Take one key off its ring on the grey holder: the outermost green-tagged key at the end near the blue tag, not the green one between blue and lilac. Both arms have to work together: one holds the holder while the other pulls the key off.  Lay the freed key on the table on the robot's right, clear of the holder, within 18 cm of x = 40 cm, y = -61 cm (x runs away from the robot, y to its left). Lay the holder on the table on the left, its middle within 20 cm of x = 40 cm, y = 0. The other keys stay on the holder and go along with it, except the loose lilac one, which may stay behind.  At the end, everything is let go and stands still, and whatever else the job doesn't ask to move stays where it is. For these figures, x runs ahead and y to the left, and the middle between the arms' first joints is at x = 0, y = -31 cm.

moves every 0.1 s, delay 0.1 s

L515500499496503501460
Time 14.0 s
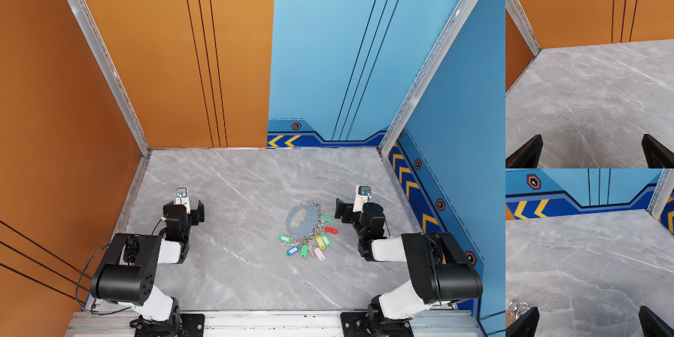C550 R589704383504539592600504494095 L435704382486540591599512511094

L530500499492505501460
L540497499490507501473
L542490502491506501492
L539491501490505502500
L536496499488504503500
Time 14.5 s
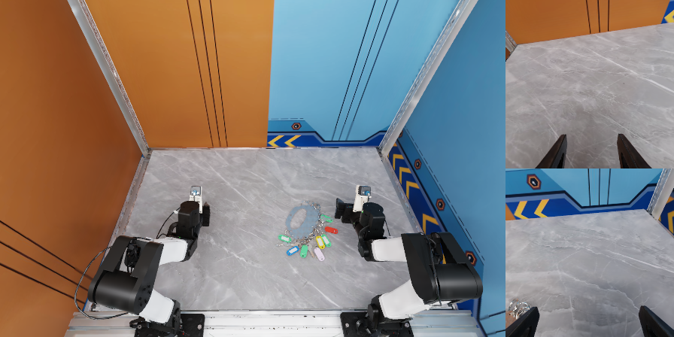C550 R589704383504539592600504494095 L450705381495549587599513498048

L536498498487504503500
L536497497487504503500
L536497497488504503500
L537500496487504503500
L537504496486503504500
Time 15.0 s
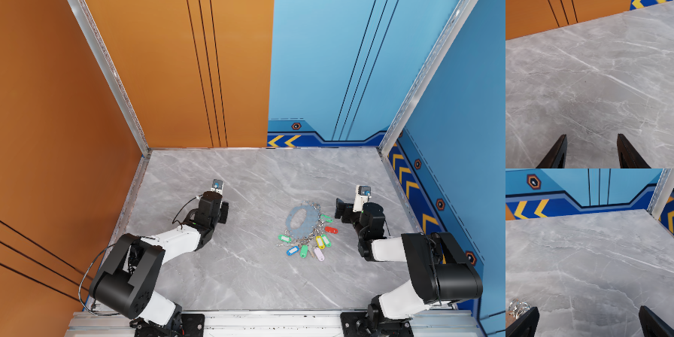C550 R589704383504539592600504494095 L467703381503560580598514485048

L536504496486503504500
L536503496487503504500
L536503495487504504500
L535503495488504504500
L537504495487504504500
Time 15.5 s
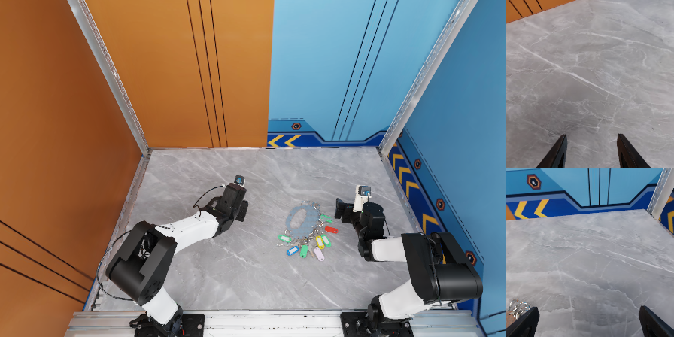C550 R589704383504539592600504494095 L485704381509572569596513474048

L538504494487505504500
L538505494486506504500
L539506492485507504500
L540507492484507504500
L539508491485507504500
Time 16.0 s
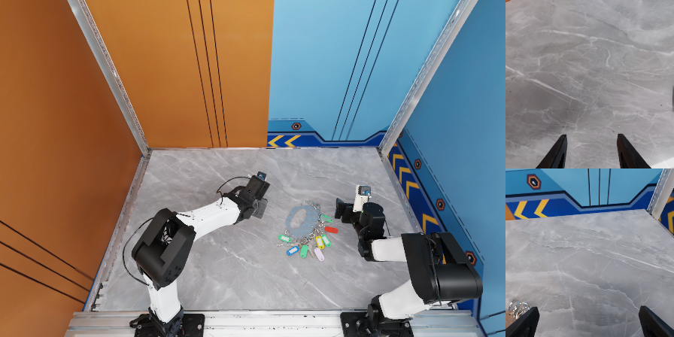C550 R589704383504539592600504494095 L502705381512581557592512464048

L539510489484508504500
L537511488483508504500
L534511488483508504500
L522509488487506504500
L516509487488505504500
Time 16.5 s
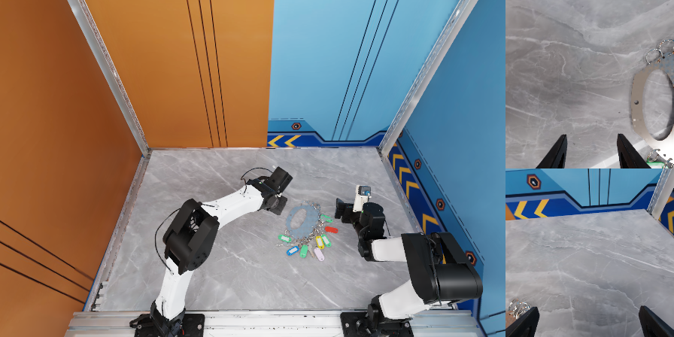C550 R589704383504539592600504494095 L519708381516589542588507453048

L514508488489504504500
L516506491491504503500
L514506491492504503500
L511506490493504503500
L509504491493503503500
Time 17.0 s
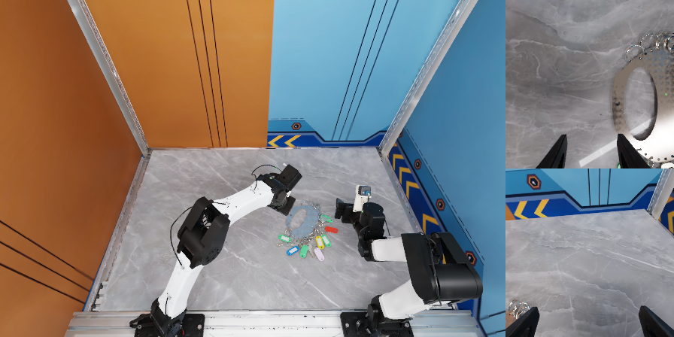C550 R589704383504539592600504494095 L526710380516593533585503448048

L508504492494503503500
L508503493495503503500
L508504493495503503500
L507504493495503503500
L504503493496502503500
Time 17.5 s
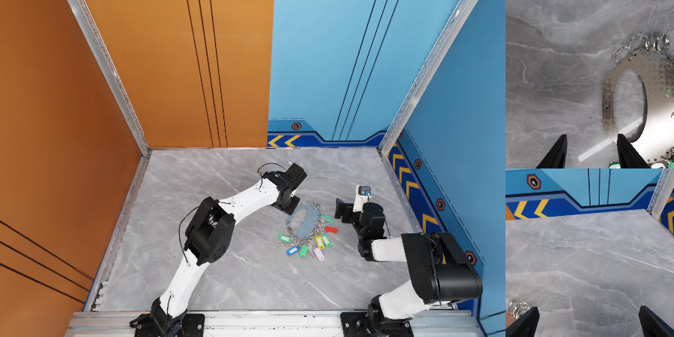C550 R589704383504539592600504494095 L530711379517594528584501446048

L500503493497502503500
L499502493497501502500
L500501494498501502500
L500501494498501502500
L499501495498501502500
L499501495498501502500
L499501495498501502500
L500501495
L499501495
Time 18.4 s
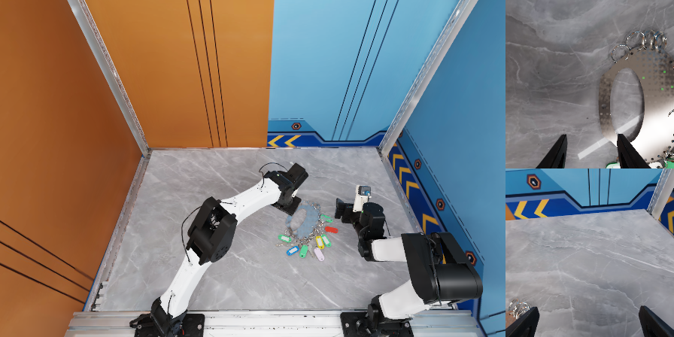C550 R589704383504539592600504494095 L531711379516595526584501445048

L500501496
L501501497
L501501497
L501501497
L501501497
L501501497
L501500497
L501501497
L501501498
L501501498
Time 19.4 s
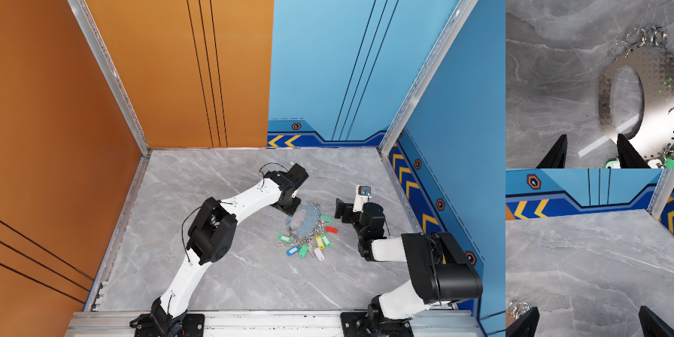C550 R589704383504539592600504494095 L530711378516595526584501445048

hold
hold
hold
hold
hold
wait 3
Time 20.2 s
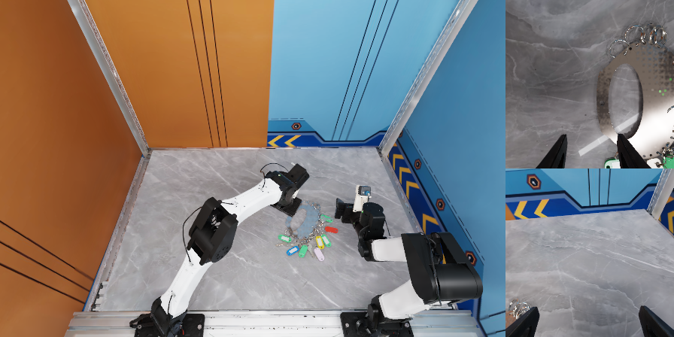C550 R589704383504539592600504494095 L531712377515596525583501445048

hold
L505509503500498500500
L510519506500496500500
L513526507500495500500
L512526507501495500500
L510519508502495499500
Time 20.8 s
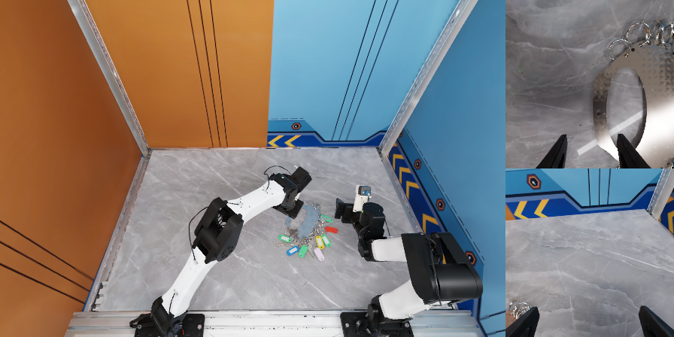C550 R589704383504539592600504494095 L533718378514596523584501445048

L507507510503495498500
L506503511504496498500
L505503510504496498500
L503506509503497499500
L503508508503497500500
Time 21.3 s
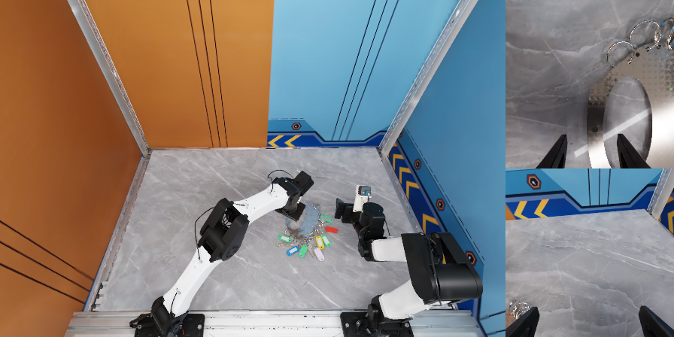C550 R589704383504539592600504494095 L536723379514596523585501447048

L503509507503497500500
L503508507503498499500
L503506507503498499500
L502505506503498500500
L500505505502498500500
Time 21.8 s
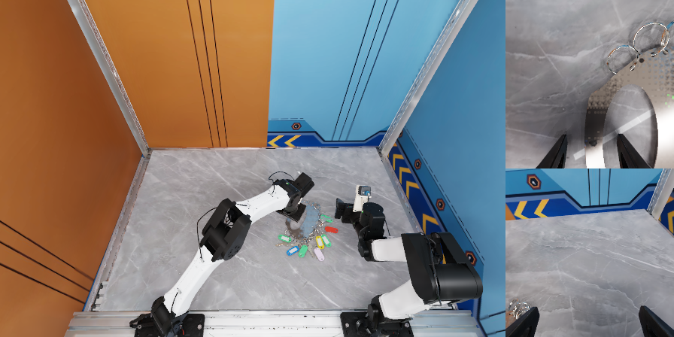C550 R589704383504539592600504494095 L537726380514596524585501448048

L499505504
L499505504
L499505504
L499505504
L499505504
L499505503
L498505503
L498505503
L498505503
L498505503
L498505503
L498505503501498501460
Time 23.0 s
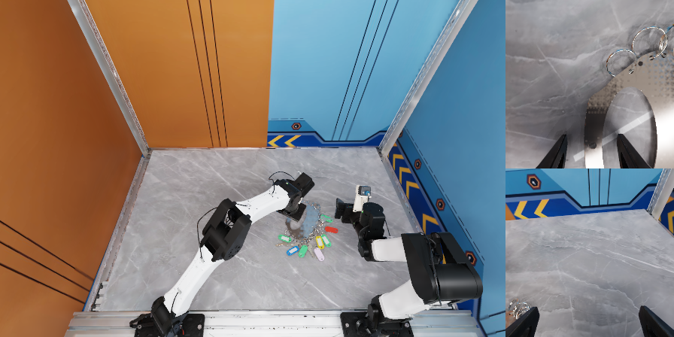C550 R589704383504539592600504494095 L537726380514596525585501448047

L498505503501498501460
L498505501500498501472
L497505501500498501482
L497505501500498501482
L497505501500498501482
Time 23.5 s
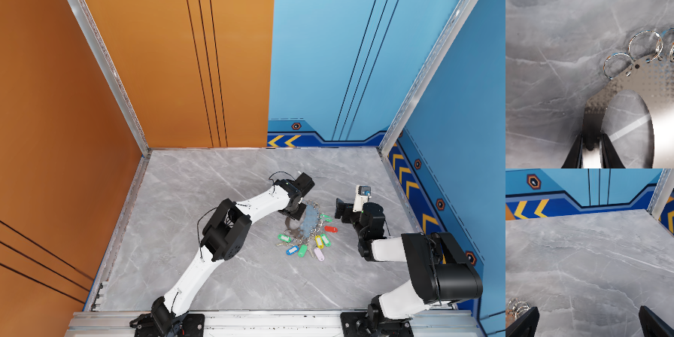C550 R589704383504539592600504494095 L537726381515596526585501448019

R491494492498500500460 L495491499
R482488484496500500460 L494476498
R483486483496500500460 L493473497
R481489478495501499474 L487466497500495501490
R481500473491503499484 L484460497501491499490
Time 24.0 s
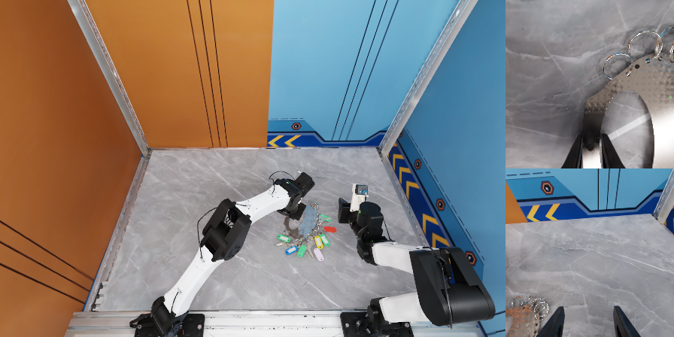C550 R583698380501539592600504497041 L536725380512596525586502449019

R486505477491503499500 L486460498502491498490
R486504475492504499500 L481461499503486498490
R485507472491505498500 L480462500503481497490
R488505477493505498500 L484464501503484496490
R487504476494505498500 L483465502504481495490
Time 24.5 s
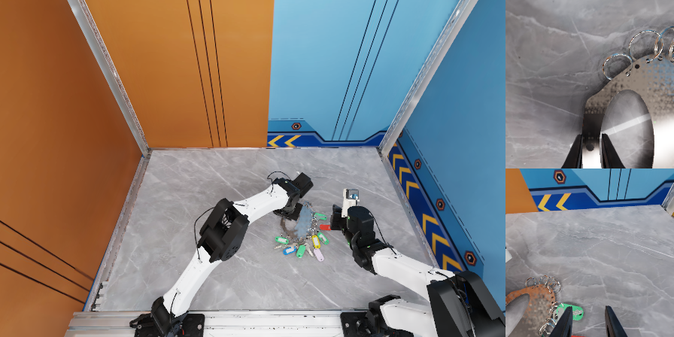C550 R572697371498545589600504500032 L530723378505597524592505460019

R487505474493507498500 L478466502505478495490
R490502479495506498500 L481466504505482495490
R488498479496506499500 L480466507506480495490
R488496478496507499500 L477467508506478495490
R489495483497506499500 L481469506505482495490
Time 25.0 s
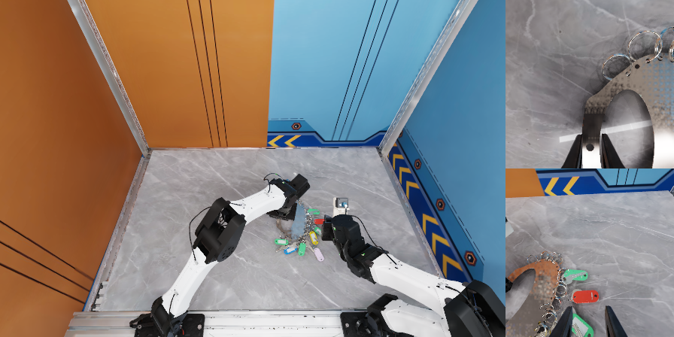C550 R564699362499552585600502499032 L524723377498597525598507480019

R487495481497506499500 L479468506506480495490
R487498480496507498500 L477468506506477495490
R489498483497506498500 L480468505506481495490
R487500484497506498500 L478468506506479495490
R485503484496507497500 L475469505506477496490
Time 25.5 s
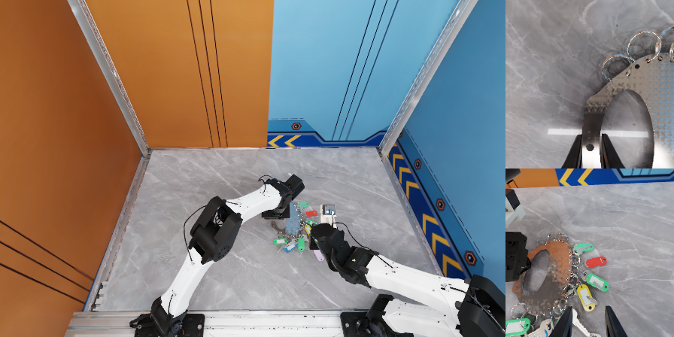C550 R553698354497556583600503501032 L517722377493597525600507503019

R488502487497506496500 L479470504505482496490
R484502490497506497500 L476471503505480497490
R482503491497507497500 L473471503505478497490
R487503494497506497500 L477471502505482497490
R482503495497505497500 L475471503505480498490
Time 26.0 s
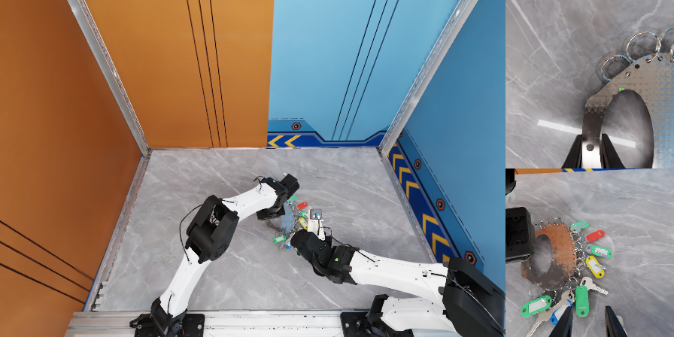C550 R542701349498561579600502500032 L510722377487596524597507525019

R480505497497506497500 L472471503505477498490
R485504499498505496500 L477472502505481498490
R483505499499504496500 L476472502505481498490
R488505501499504496500 L476472501505482498490
R484506502499503496500 L476473500505482498490
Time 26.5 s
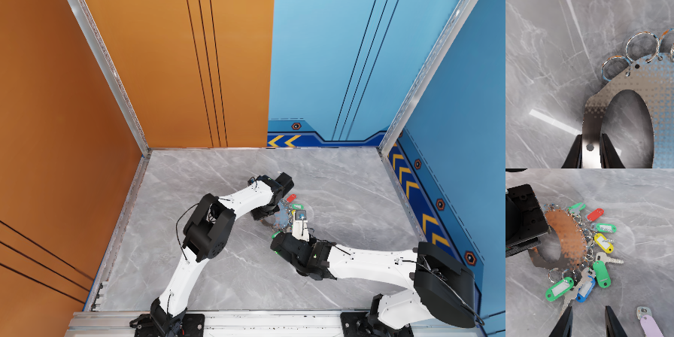C550 R532704348500566575600502498032 L503722378482596522589506545019

R491503502500503496500 L480473501505486499490
R494502501500502496500 L482473501505487499490
R495502501499502496500 L483473501505489499490
R493502501499502496500 L484473501505490499490
R494503500499502496500 L483473502504490499490
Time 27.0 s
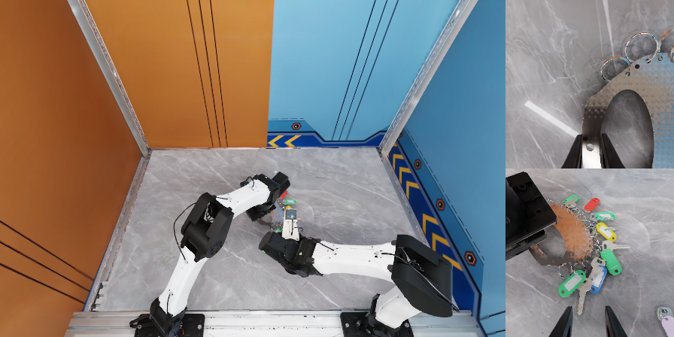C550 R525705349501567574600502497032 L499721377479596519582506558019

R496503499499501495500 L484473502504491499490
R497504499499501495500 L485473501504492499490
R497503499499501495500 L486473501505492499490
R497503499499501496500 L486473501505493499490
R499502499499501496500 L487473501505494500490
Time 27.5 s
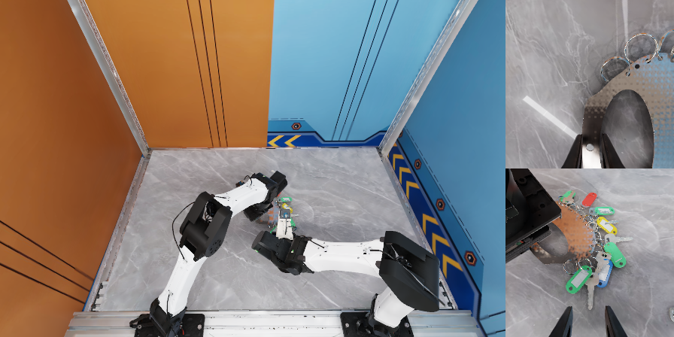C550 R521707350501568573600502496032 L496721377478596518577506564019

R502502498499500496500 L488474502504495500490
R504502498499500496500 L489474502504496500490
R504502498499500496500 L490474502504497500490
R504502498499500496500 L491474502504498499490
R504502498499500496500 L492474502504498499490
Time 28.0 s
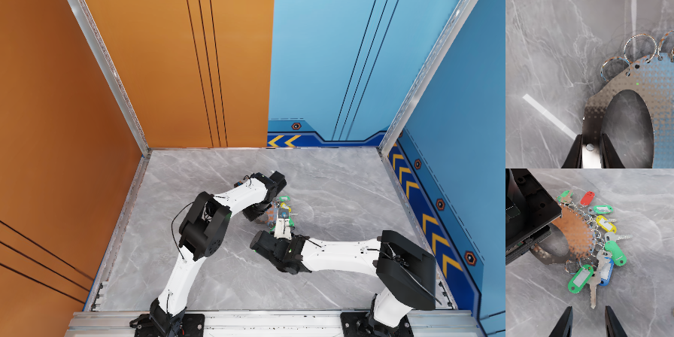C550 R521707350501568573600502496032 L495721377477596517575506566019

R504501498499500496500 L492474503504498499490
R504502498499500496500 L492474502504498499490
R503501498500500496500 L492474502504498499490
R503501498500500496500 L492474502504498499490
R503501498500500496500 L492474502504498499490
R503501499500500497500 L492474502504498499490
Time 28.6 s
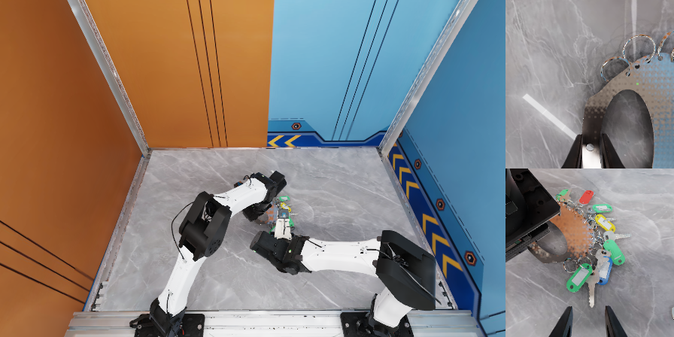C550 R521707349502569573600501496032 L495721377477596517575506566019

R503500499500500497500 L493476502504498499490
R503500499500501497500 L495482502504499500490
R502500499500500497500 L497492501
R502500500
R503500499500500497500 L499502499
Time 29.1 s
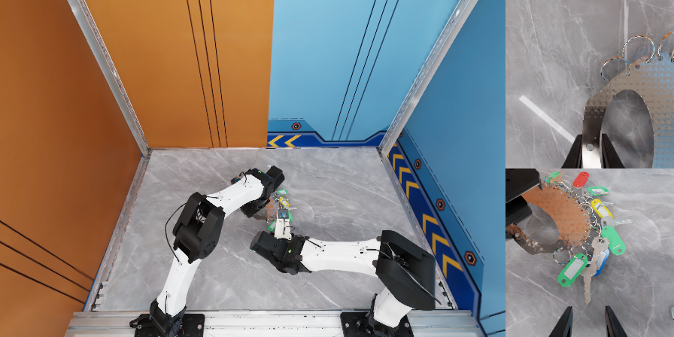C550 R521707349502569573600501496032 L493714378478595521573502568019

R502500499 L499502499
R503500499 L499502499
R503500500
R503501499500500497500
R503500499
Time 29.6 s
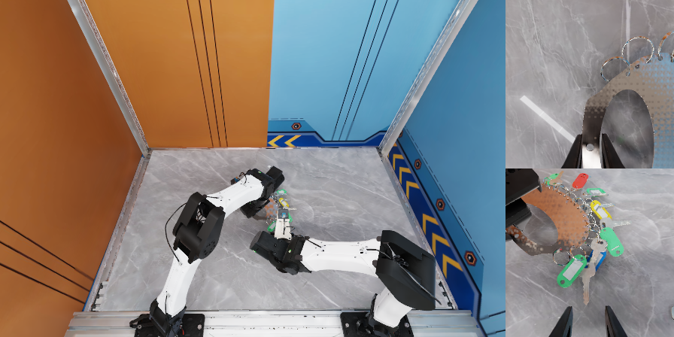C550 R521707349502569573600501496032 L493715378477595521573503568019

R503500499
R503500499
R501507503
R499512506500501497500
R498515509 L501499501
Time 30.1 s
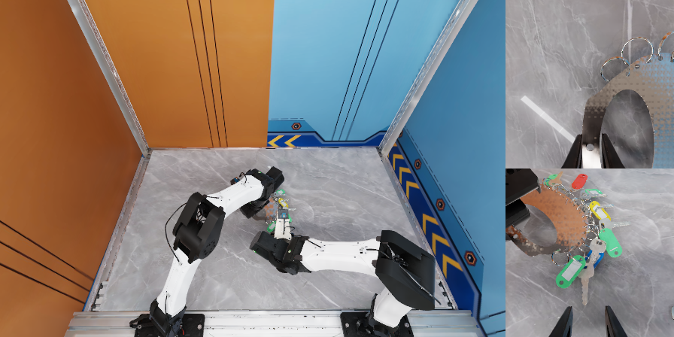C550 R521708349503569572600500496032 L493715377477595520573503568019

R497510508
R498505509
R498503510
R499505510
R500507510
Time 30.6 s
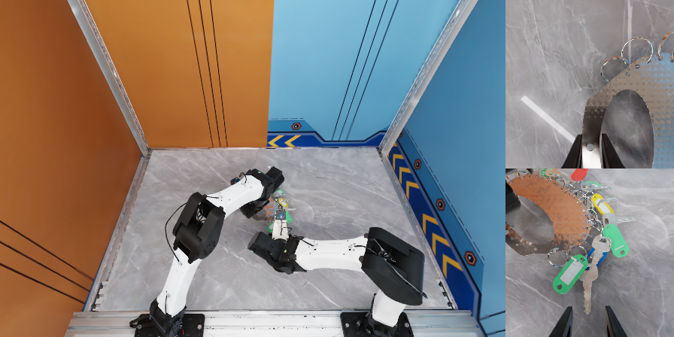C550 R520712351504569572600499496032 L493715377477595520573503568019

R500507509
R500507509
R500506507
R501504504
R501503503
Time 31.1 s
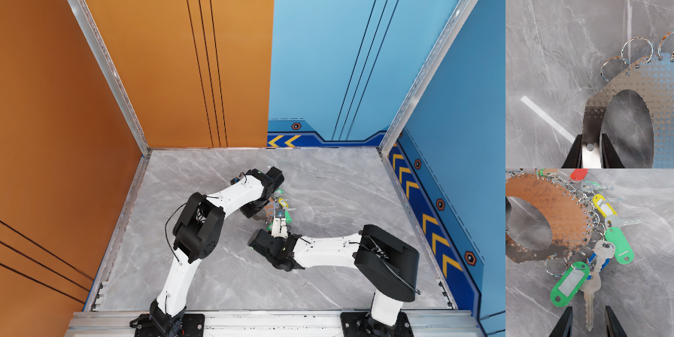C550 R520714354504569573600499496032 L493715378477595521573503568019

R501502502
R502502502
R502502501
R502502501
R502502502
R502502501
R502502501
R502502502
R502502501
R502502501
R502502501
R502502502
R502502501
R502502501
R502502501
R502502501500500499469
R502502501500500499469
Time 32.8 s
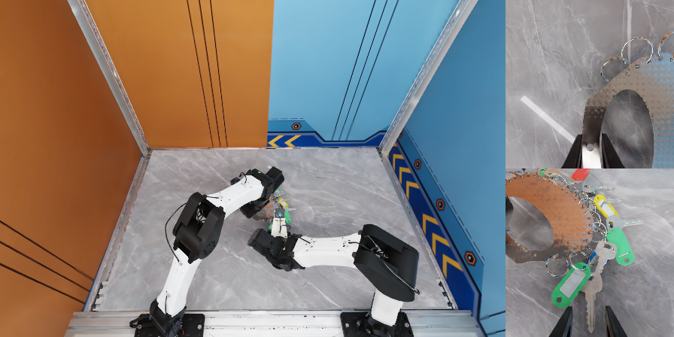C550 R519714354503569573600499496022 L493715378477595521573503568019

R502502501500500499488
R501502501500500499495
R502502501500500499495
R502502501500500499495
R501502496
R501502491
R501502485
R502502481
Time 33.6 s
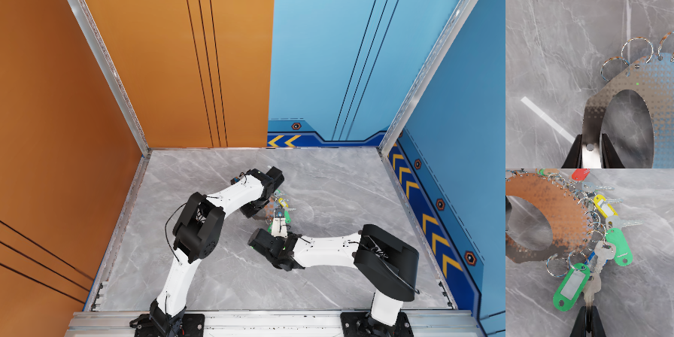C550 R519714354503569573600499496007 L492715378476595521574504568019

R503500476
R505498474 L503500503
R506498477500499496495 L504499505503498498490
R506488477499498496495 L503499508504497497490
R506478477499497496495 L502499510505497497490
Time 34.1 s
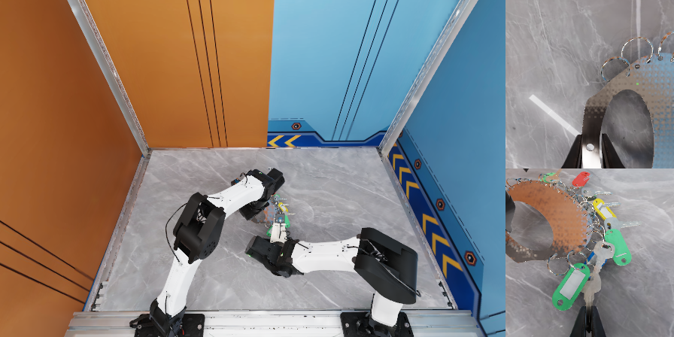C550 R519714350504568573600502493007 L492715374475595516575508565019

R505479480499497496495 L502498511505497498490
R505483490 L498499506503498500490
R505489497 L495500501
R505492499 L493502499
R504492500 L492502498499499503490
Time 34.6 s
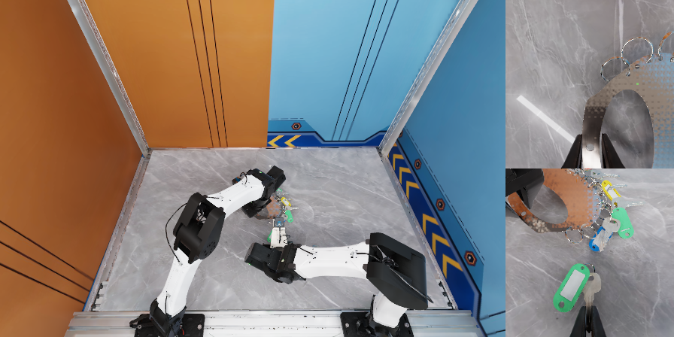C550 R519711344504569572600498497007 L495714378480595522574501567019

R503492500 L492502497498499503490
R502491500 L492502497498499503490
R502491500 L492502497498499503490
R502491501 L492502498499500503490
R502491501 L492502498499500503490
R502491501 L492502498498500503490
R502491500 L492502497498500503490
R502491500 L492502497498500503490
R501491501 L492502497498500503490
R501492501 L492502497498500503490
R514492508501501501495 L480502496498500503490
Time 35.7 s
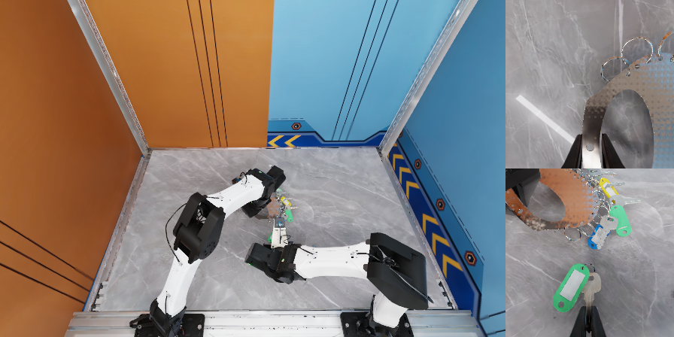C550 R519711344504570572600497497007 L495714378480595522574500568019

R527493515499501502495 L468503495498500503490
R538494519498501501495 L458503494498500503490
R542498520497500500495 L455503493498501503490
R537500518496497500495 L457504493498502503490
R535502517495496501495 L461506494498503503490
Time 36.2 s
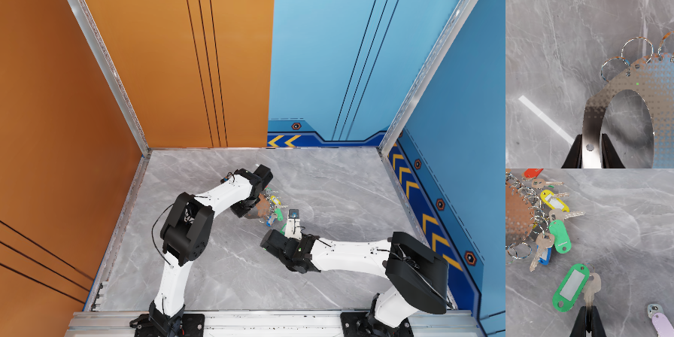C550 R532709350507571570600498492007 L483713378479595521571500570019

R534502518495495501495 L461507493497504503490
R532501518496495501495 L461508493497504503490
R531502517496494501495 L461508492497504503490
R530501517496494501495 L461508492497504502490
R531501518496493501495 L462508492497504502490
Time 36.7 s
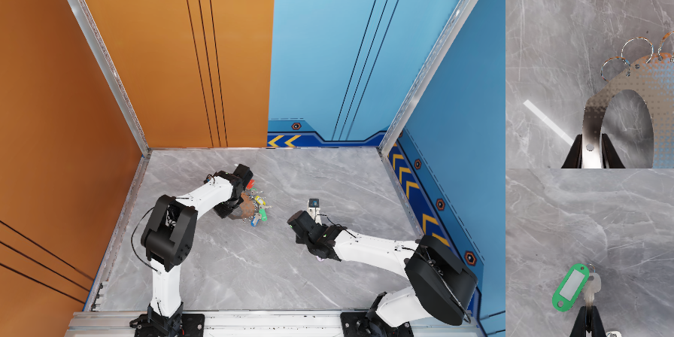C550 R549710359508576565599498490007 L469713377478595522571500571019

R530501518496493502495 L463508492496504501490
R530501518497493502495 L464509491496505501490
R529502518497493502495 L465511491496505500490
R528501518497493502495 L466513489496505500490
R528504519497492502495 L467516490496505500490
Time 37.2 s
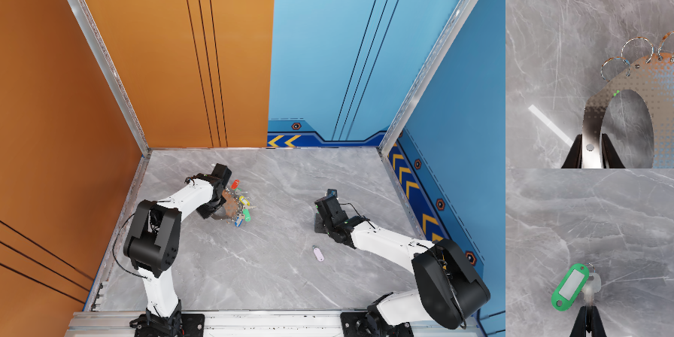C550 R566711366508580559599498489007 L453713376476595522570501571019

R527508520498492502495 L469519491496505500490
R525510523498492502495 L471521491496506499490
R519514522499493502495 L477523492496506499490
R513513521501493502495 L483524492496506499490
R507511520503493502495 L490524493497505499490
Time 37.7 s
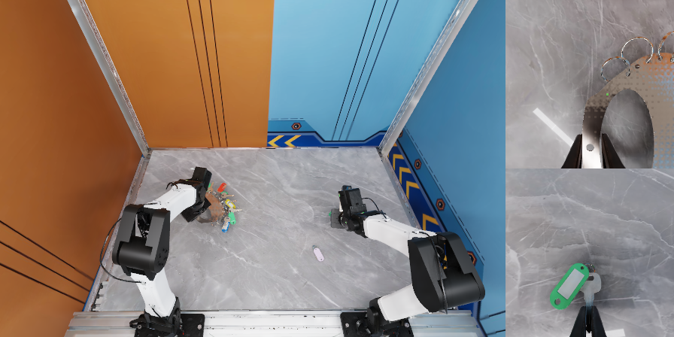C550 R580717372507585553599497490007 L440717375476595522570502571019

R505508518505494502495 L494523494497505499490
R502505515505495502495 L496521493496504499490
R501505513505496502495 L497521492496504499490
R500507509503496502495 L498522491495504499490
R500509507502497502495 L498524490495503498490
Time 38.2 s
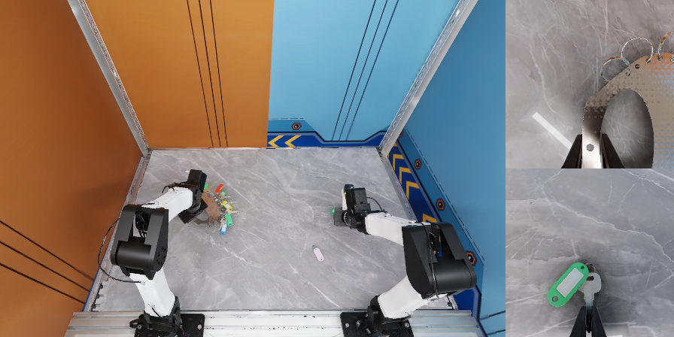C550 R584721376505584554600499493007 L437719375476594524572500570019

R500510505502497501495 L498524490494503498490
R500509504502497501495 L498524490494503499490
R501510504502498501495 L498525489494503499490
R501510502 L499526488493503499490
R499509500 L499525488493503499490
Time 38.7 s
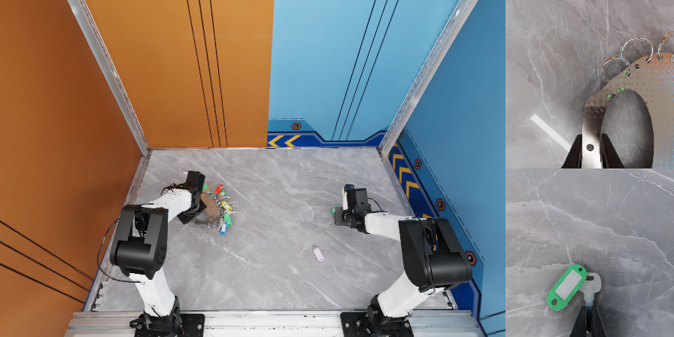C550 R585723378505583556600499494007 L436720376477594525572499569019

R498509497 L500524488493503499490
R498508496499498501495 L500523488493502499490
R498508496499498501495 L500523487492502499490
R498508496498498501495 L500523487492502499490
R498508496498498501495 L500523487492502499490
R498508496498498501495 L500522487493502499490
R498508496498498501495 L500522487493502499490
R498508496498498501495 L500522487493502499490
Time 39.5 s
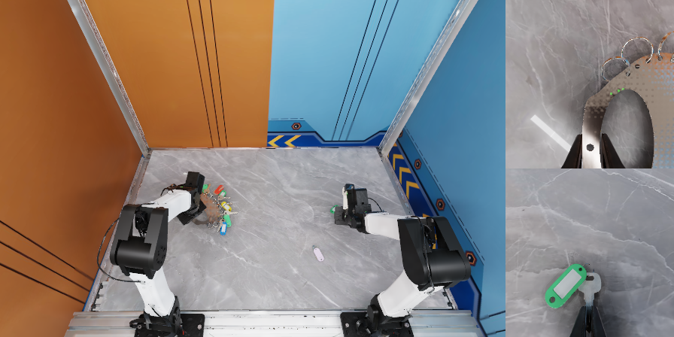C550 R585723379504582557600499494007 L436721376477594526572499569019

R498508495498498501495 L500522488493502499490
R499508494 L500522488492502499490
R499508493 L500519488493502499490
R499508493 L500516490494502499490
R499507493497499501495 L500514490495502499490
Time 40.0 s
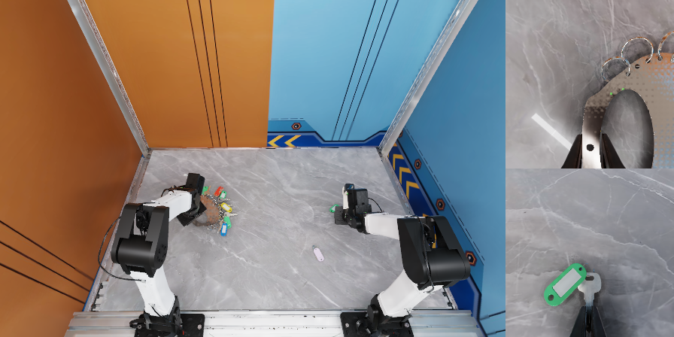C550 R585723380504581558600499495007 L436723375477594524572500569019

R499507493497499501495 L500514491495502499490
R499508493497499500495 L500514491495502499490
R499508492497500500495 L500513491495502500490
R499507493497500500495 L501513491495502500490
R499507492497500500495 L501513491495502500490
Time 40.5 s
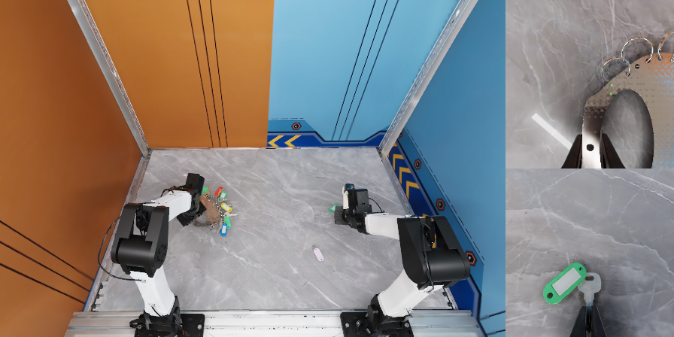C550 R585723380503581559600500495007 L436723375477594524572500569019

R499507492496500500495 L501513491495502500490
R499507492496500500495 L501513491495502500490
R499507492496500500495 L501513491495502500490
R499507492496500500495 L500513491495502500490
R499507492496500500495 L500512491495502500490
R500507492496500500495 L499510491495501500490
R500507493496500500495 L498509491495501501490
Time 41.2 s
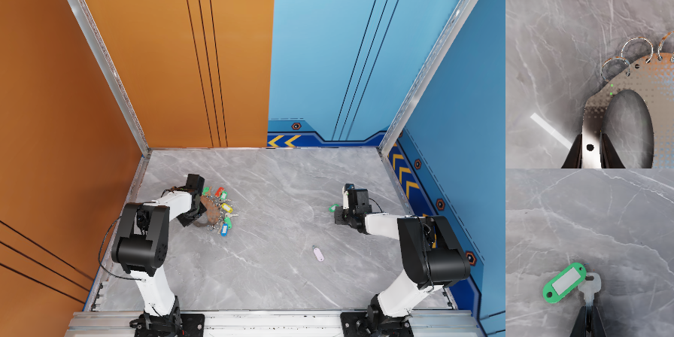C550 R585723380503581559600500495007 L436724375479595524573499569019

R500507493497500500495 L498508491495501501490
R500507493497500500495 L498508491495501501490
R500507493497500500495 L498508491495501501490
R500507493496500500495 L498508491495501501490
R500507493496500500495 L498508491495501501490
R501507493497500500495 L498508491495500501490
R501507493497500500495 L498508491495500501490
R500507493496500500495 L498507491496500502490
R500507493496500500495 L498506492496500502490
